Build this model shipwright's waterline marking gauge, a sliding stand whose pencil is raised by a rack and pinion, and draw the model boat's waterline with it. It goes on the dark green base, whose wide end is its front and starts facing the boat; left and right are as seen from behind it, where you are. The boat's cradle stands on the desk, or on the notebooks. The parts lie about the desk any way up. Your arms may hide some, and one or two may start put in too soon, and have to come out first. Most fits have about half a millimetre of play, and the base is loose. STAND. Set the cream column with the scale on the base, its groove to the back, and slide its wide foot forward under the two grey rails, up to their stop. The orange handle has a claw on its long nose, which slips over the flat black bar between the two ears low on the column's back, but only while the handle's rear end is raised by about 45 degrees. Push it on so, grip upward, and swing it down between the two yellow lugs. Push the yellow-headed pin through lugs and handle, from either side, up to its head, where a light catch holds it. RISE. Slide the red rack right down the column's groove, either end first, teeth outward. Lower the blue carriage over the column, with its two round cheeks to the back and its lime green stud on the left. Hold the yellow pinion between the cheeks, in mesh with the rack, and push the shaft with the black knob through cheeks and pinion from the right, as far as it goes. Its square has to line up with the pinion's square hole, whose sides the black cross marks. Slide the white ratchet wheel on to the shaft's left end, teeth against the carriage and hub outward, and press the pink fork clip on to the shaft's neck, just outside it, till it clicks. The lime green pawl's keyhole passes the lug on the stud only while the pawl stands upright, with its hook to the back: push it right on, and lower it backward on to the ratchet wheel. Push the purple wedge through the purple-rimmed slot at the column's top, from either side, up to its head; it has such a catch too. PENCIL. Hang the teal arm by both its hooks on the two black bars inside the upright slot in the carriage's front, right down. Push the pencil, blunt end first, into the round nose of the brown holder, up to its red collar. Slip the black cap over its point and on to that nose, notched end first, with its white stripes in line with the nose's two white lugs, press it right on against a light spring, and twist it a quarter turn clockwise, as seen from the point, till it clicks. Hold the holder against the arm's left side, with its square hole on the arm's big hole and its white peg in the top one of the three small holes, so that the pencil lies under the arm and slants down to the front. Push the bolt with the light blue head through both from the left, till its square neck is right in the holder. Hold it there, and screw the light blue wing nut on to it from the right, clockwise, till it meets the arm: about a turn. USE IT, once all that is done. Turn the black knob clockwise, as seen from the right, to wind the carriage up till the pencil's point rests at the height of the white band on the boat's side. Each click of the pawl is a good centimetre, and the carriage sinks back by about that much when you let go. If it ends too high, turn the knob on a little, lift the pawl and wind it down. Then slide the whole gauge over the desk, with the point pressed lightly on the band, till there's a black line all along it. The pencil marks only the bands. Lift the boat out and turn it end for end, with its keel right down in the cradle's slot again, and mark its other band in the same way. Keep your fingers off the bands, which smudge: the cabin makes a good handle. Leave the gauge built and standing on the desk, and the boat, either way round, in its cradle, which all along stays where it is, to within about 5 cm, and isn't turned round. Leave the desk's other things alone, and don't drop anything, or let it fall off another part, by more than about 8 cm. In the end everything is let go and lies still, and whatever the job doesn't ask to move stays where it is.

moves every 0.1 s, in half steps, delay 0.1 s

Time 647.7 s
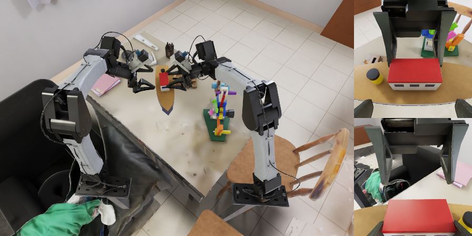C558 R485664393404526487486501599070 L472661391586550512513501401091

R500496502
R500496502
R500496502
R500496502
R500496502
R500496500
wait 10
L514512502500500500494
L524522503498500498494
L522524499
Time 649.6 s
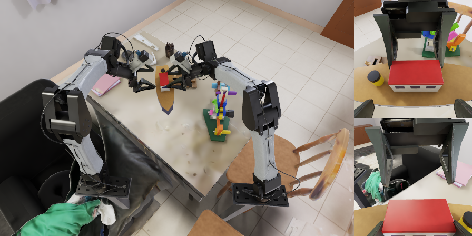C558 R485664393404526487487500599070 L474662392586549513513503401086

L520522499492498499500
L520520505494498499500
L520520503494498501500
L514520502494498501500
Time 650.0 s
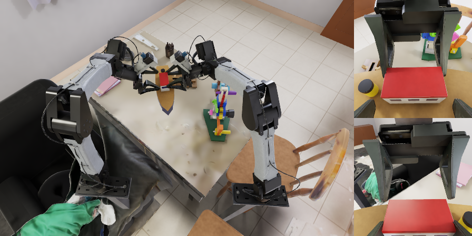C558 R485664393404526487487500599070 L478664392587548512512503401086

L510520503494498503500
L509520505494496503500
L513522506494498501500
L514524504494498501500
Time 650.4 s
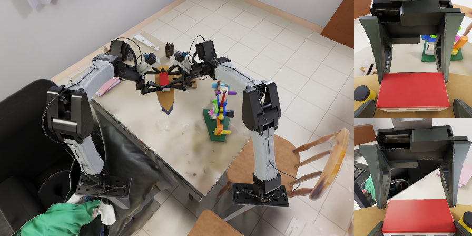C558 R485664393404526487487500599070 L480665392587548512512503401086

L512524504492498503500
L507524505492498503500
L503522506494498503500
L499520508494498503500
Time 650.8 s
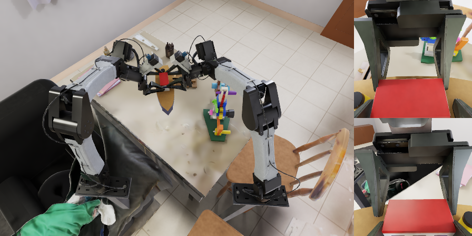C558 R485664393404526487487500599070 L482665392587548512512503401086

L499522506494498503500
L499520506494498501500
L499520506494498501500
L499520506494498501500
L499518504
L500512502
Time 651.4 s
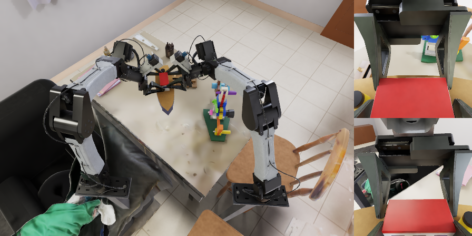C558 R485664393404526487487500599070 L482667392587549512513501401086

L500506502
hold
L500500500500500500460
L500500500500500500460
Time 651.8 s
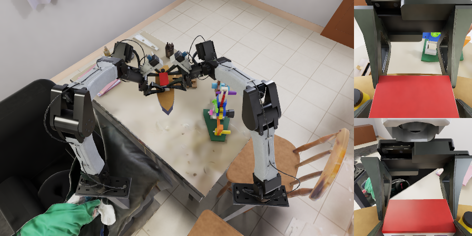C558 R485664393404526487486500599070 L482668393586549512513501401070

L500500498500500500460
L500500498500500500460
L500500498500500500460
hold
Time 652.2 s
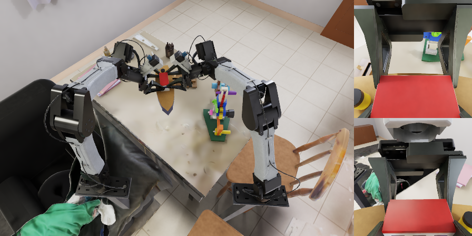C558 R485664393404526487486500599070 L482668393586549512513501401070

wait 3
R500498500500500500514
R500498500500500500512
R500500500500500500510
R501528506493506493500 L508466503507504493490
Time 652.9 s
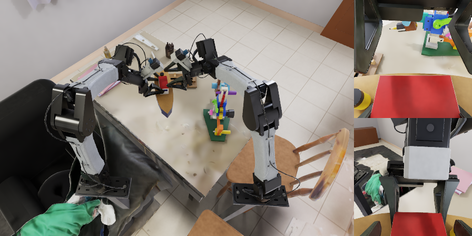C558 R485656391404521484483494598081 L480677392582556512517495402070

R500556514489508488500 L514434502514508484490
R500564516488508486500 L516428500515510482490
R500562514488508486500 L516430500515510482490
R498556514489506488500 L514436500512508484490
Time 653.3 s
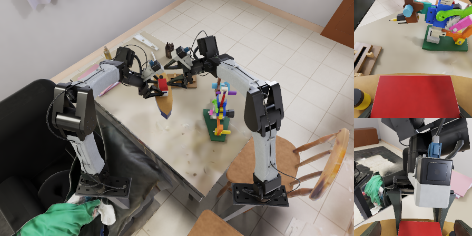C558 R485657391404523486484496599081 L480675393583555512517496401070

R516544512491506491500 L511450495510506487490
R535526509493504493500 L505466495507504493490
R550504507 L502480498505502497490
R559488512 L500492502
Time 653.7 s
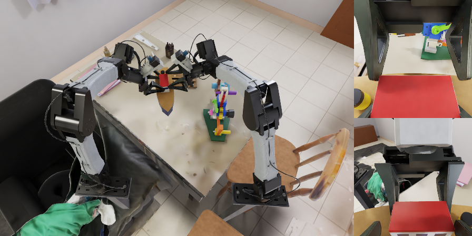C558 R488664392405528486487505599081 L482668393586549511514499401070

R565468527510502503500
R565450539513502506500 L498506500
R564440551517502508500 L498506500
R568450550515502506500 L498506500
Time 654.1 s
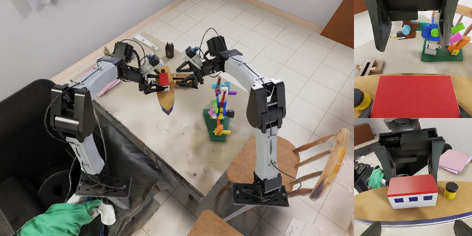C558 R499661398405531490492507599081 L482668393586549511513499401070

R570462546511504506500 L498506500
R569466542513504506500 L498506500
R572472534514506504488 L504510513500488502490
R577480529514508504488 L509512525502478502490
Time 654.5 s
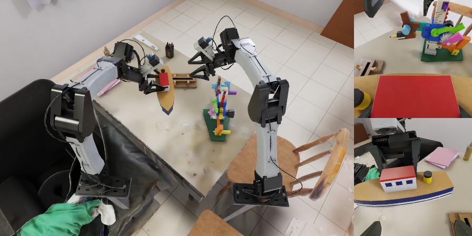C558 R511658404406533495498508600075 L482668394586549513514501401070

R577484525514508504495 L510520528496470501490
R580492523510510501500 L507536519484464502490
R582494521510510499500 L509546523479460503490
R580498519510512499500 L506548527479458505490
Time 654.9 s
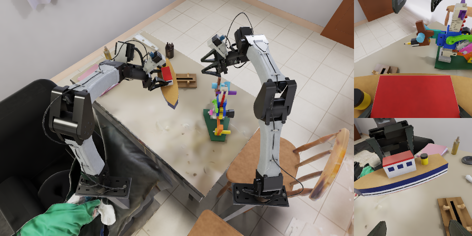C558 R525658407406534502505508600070 L486666399585545526526507404070

R584502520510512497500 L504544533481454503490
R585506516506514497500 L501540538485454504490
R585508512507512495500 L498540540485452504490
R585512512505514495500 L496540542487450504490
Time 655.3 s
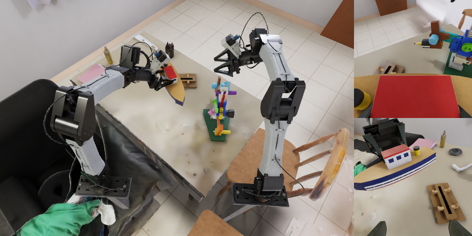C558 R539660411408537511514506599070 L489668403581545537541503409070

R585514512505514495500 L496542546487448504490
R583516513503514494500 L493546548487448506490
R582526509501516494500 L493550553489446505490
R580536509501516494500 L492554561491442505490
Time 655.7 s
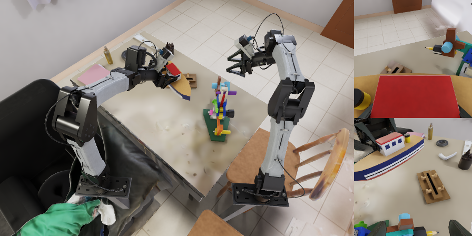C558 R553663413411541519523505597070 L492667407575545549555501416070

R566536505501514494500 L490560561489444507490
R553538497503518492500 L485572563487442508490
R544546492503520492500 L486568569489440509490
R537538481497522494500 L484552570495442507490
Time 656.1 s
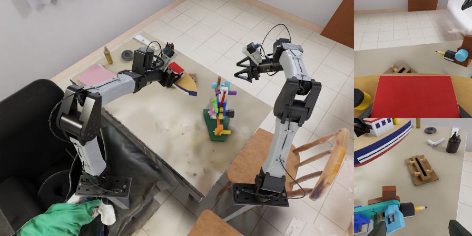C558 R563677415415545527532503595070 L495673411565548559568498426070

R533528478497524494500 L486532575499440506490
R531528478499526494500 L487514579506440503490
R530536476497526494500 L487502583508438501490
R530544474493528493500 L485504581508438501490
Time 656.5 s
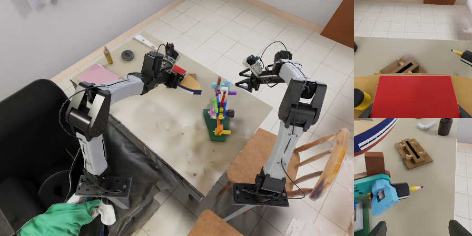C558 R567688412421549537543501590070 L497677416554551567579497439070

R530548474493530493500 L483510580508436503490
R530544476493530493500 L479516576507436505490
R523516483494522497500 L479520580505430505490
R516488490498514500500 L479520582505424505490
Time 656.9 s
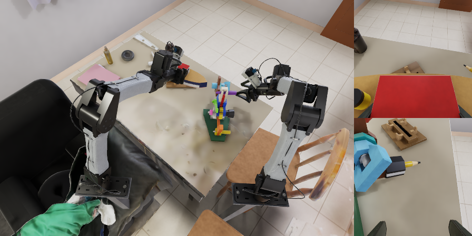C558 R571701408429555544555503584070 L501679423542552574588496453070

R510468499504506501500 L478516586507420505490
R508460501506504501500 L474514583511420506490
R508460503508502501500 L464504568514432504490
R508460503508502501500 L458508557516438504490
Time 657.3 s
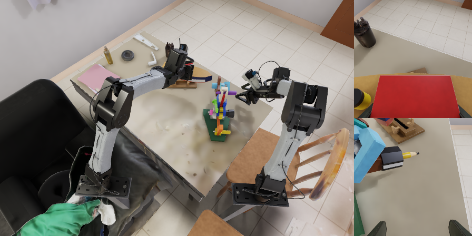C558 R572701408430555545557504582070 L506683431525555580596496472070

R504466501508502501500 L453512550515442506490
R500480500 L455512546515446508490
R498494498 L457518536513452510490
R496504497 L458520528513458510490
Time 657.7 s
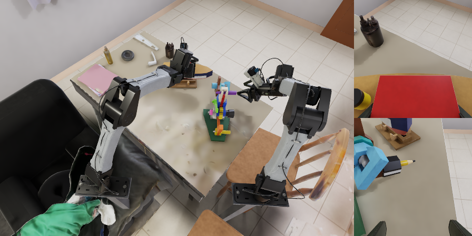C558 R573697409431554548558501582070 L505685434517555582598495483070

R498504498 L458516526515462510490
R498504500 L458514526515464510490
L458514526517464510490
L456516524515466510490
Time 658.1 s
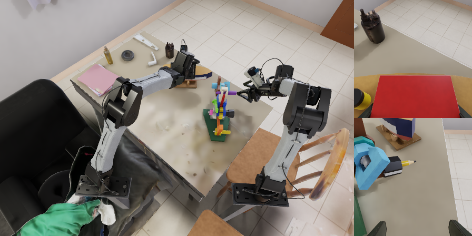C558 R572697409430553548557501582070 L506688435515555582599495485070

L457516522514466512490
R500504500 L455516520512466512490
R500504498 L455516520512466512490
R500504498 L455516520512466514490
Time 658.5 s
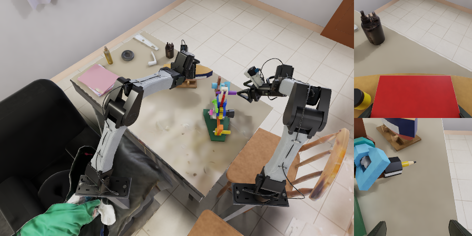C558 R572697409430553548557501582070 L506688436515554583599494486070

R500504500 L455516520512466514490
L455514520512468514490
L455510516511470512490
L456498514511472512490
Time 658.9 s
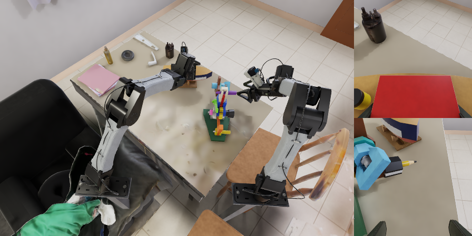C558 R572697408430553548557501582070 L505692436512554584599496489070

L458486512511474510490
L462482511511478510490
L468484510509482509490
L475488507507486507490
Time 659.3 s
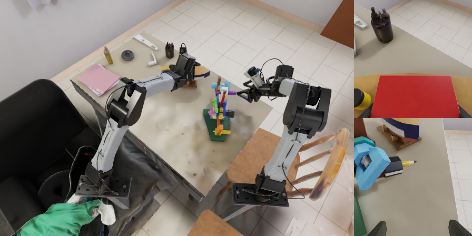C558 R572697408430553548557501582070 L503691437505551586600498495070

L479490505505488507490
L485492504503492505490
L492494503
L498496502
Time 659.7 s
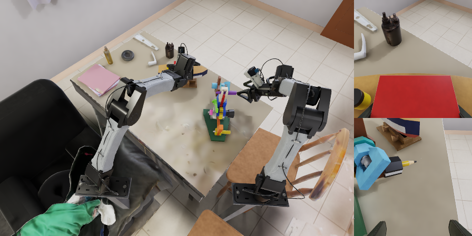C558 R572697408430553548557501582070 L500690438500550587600501500070

hold
hold
hold
hold
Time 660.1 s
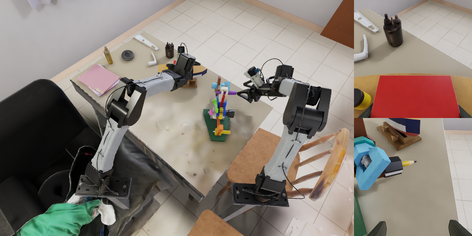C558 R572697408430553548557501582070 L500689438500549587600501500070

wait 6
L498506500
L496512499
L496514499
L494520501
L490528501496500501490
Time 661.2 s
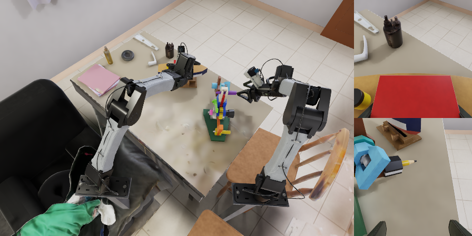C558 R572697408430553548557502582070 L500689438500548588600500500070

L490532499
L492532497494500503490
L492530497494502503490
L492528497
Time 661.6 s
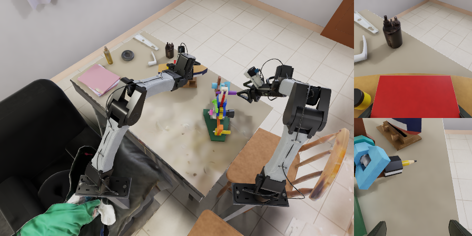C558 R572697408430553548557502582070 L500690438500548588600500500070

L494524497
L492524497
L492524497
L492522497
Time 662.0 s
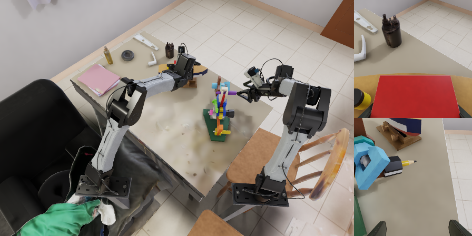C558 R572697408430553548557501582070 L501690438501549587600500499070

L490522497
L490520497
L492514497
L498506500
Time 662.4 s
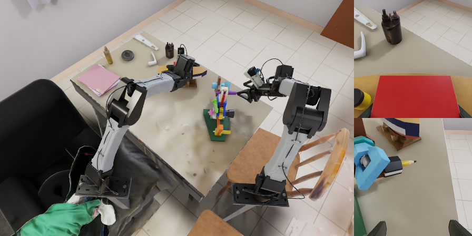C558 R572697409430553548557501582070 L500693438500551586600501499070

hold
L502496500
L502496500
L502496500
hold
L502496498
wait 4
L502496500
hold
L502496502
L501496504
L501496504
L501496504
L504496503
L504496503
L501496504
L501496504
L501496504
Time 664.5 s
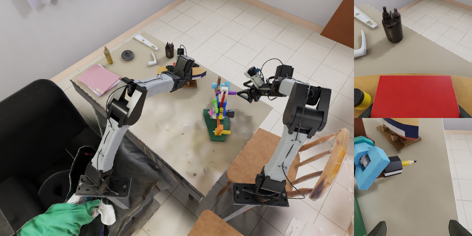C558 R572697409430553548557501582070 L499693438500551586600501499070

L504494503
L504492503
L501492504
L501492504
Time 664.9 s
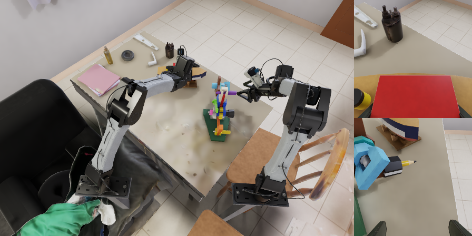C558 R572697409430553548557501582070 L500694438500551586600501499070

L502492502
L500494500
hold
hold
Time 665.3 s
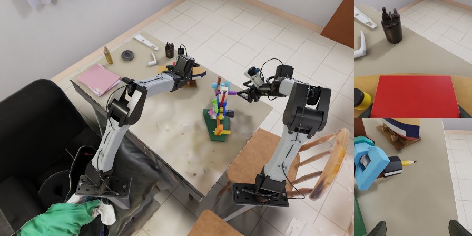C558 R572697409430553548557501582070 L500693439500551586600501499070

hold
L500500500
L500504500
L500506500
L500510500
L500514500
L498518500
L498524498
L496530497
L497536495
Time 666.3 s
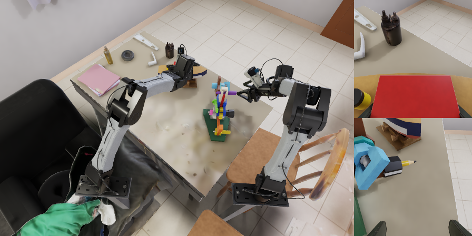C558 R572697409430553548557501582070 L500692439501549587600500499070

L495540493
L495538493
L493536493
L493536491495498503490
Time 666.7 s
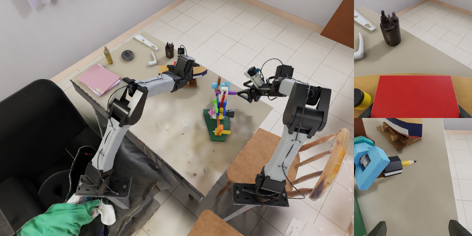C558 R572697409430553548557501582070 L501693440501548587600499499070

L493534491
L493534491495498503490
L491534491493500505490
L491530491495500503490
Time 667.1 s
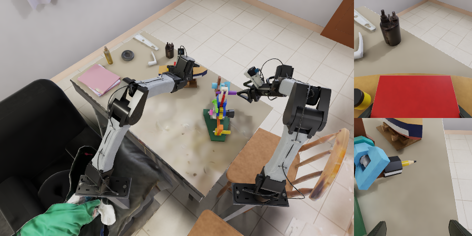C558 R572697409430553548557501582070 L501693440501548588600499500070

L493528491494500503490
L495528489492500503490
L497526492492502503490
L497526492492502503490
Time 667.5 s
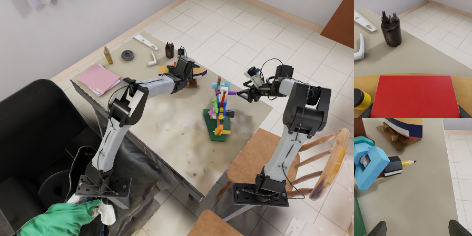C558 R572697409430553548557501582070 L500693440500547588600500500070

L497524492492502503490
L497524492494500501490
L497524492494500501490
L499522494494500501490
L499522494
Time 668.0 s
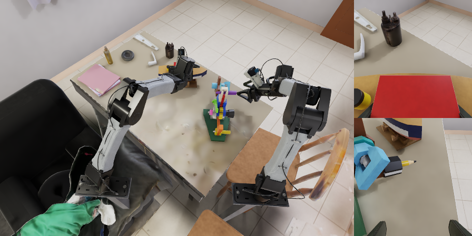C558 R572697409430553548557501582070 L500694439500547588600500500070

L499522494
L501520496
L499520496
L501518496
L501518496
L500518498
L500518498
L500516498
L500516498
L500516498
L502516498
L500516498
L500516498
L500516498
L501512496
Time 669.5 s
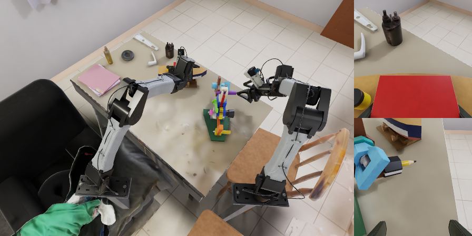C558 R572697409430553548557501582070 L500693439500547588600500500070

L501508496
L501506496
L501502496
L501498496
L501494496
L503494496
L504492501
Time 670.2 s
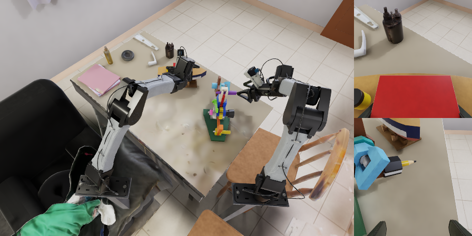C558 R572697409430553548557501582070 L500696438500551586600499500070

L501474506506502503490
L503474506506502501490
L503476506506502503490
L503474505506502503490
L503474506
L501476506
L501476506
L501476504
L501478504
L501478504
L501478504
L501478504
L501478504
L501478504
L501478504
L501480504
L501480504
L501480504
L501480504
L499484504
L500490502502500500490
L500496500
L500500498500500500490
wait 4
L498500500500500500514
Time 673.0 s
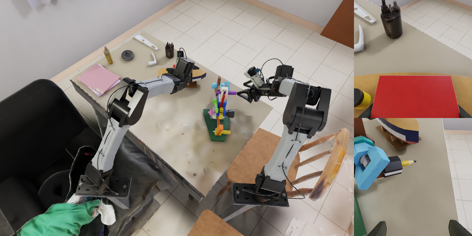C558 R572697409430553548557501582070 L500696438500551586600499500070

L498500500500500500514
L500500500500500500512
hold
hold
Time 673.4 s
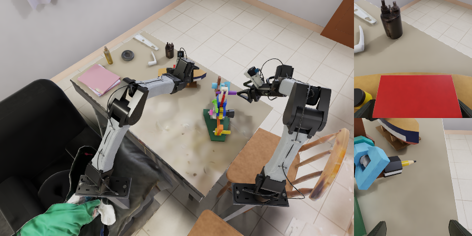C558 R572697409430553548557501582070 L500696438500551586600501500082

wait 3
L503490480
L505478460
L506468440
L514458427503500494500
